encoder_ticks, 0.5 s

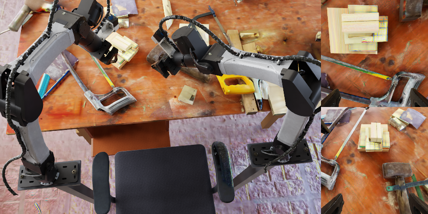R joints 49 102 74 -12 1 0, 334 -22 152, 51 57 -65, 74 -67 1, 89. L joints -29 110 100 -62 5 13, 376 178 148, 23 -22 -95, -67 -74 1, 93. Camera -223 21 983, 41 -2 -91, -9 -100 -2
2603,3214,2887,1917,2055,2051,89,1724,3301,3185,1343,2104,2193,93

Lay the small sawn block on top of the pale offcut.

2603,3214,2887,1917,2055,2051,89,1730,3274,3181,1345,2106,2198,93
